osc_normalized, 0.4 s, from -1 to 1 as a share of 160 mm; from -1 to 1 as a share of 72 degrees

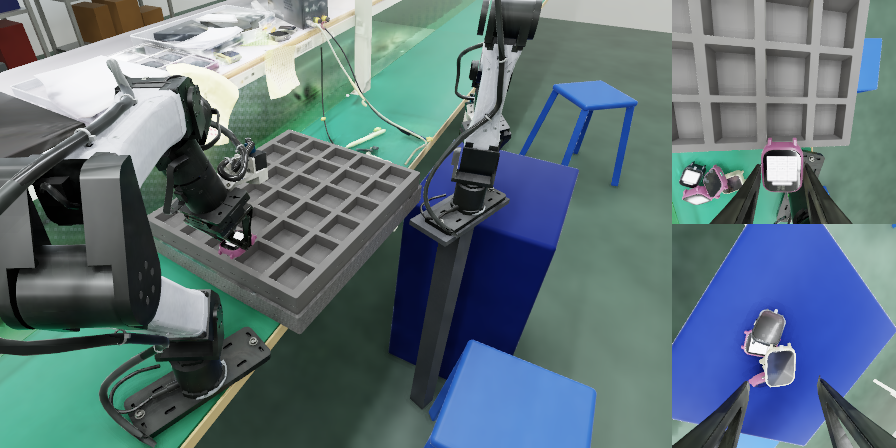R 133 -568 -7, 4 -29 -96, -55 -80 22, 67. L 97 179 135, -4 -30 -95, -96 -26 12, 41. Camera -402 403 581, 59 -51 -62, -65 -76 0

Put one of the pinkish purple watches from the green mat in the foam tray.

[0.000, -0.001, 0.000, 0.000, 0.000, 0.000, -0.44, -0.344, -0.244, -0.055, 0.027, -0.037, -0.066, 0.24]
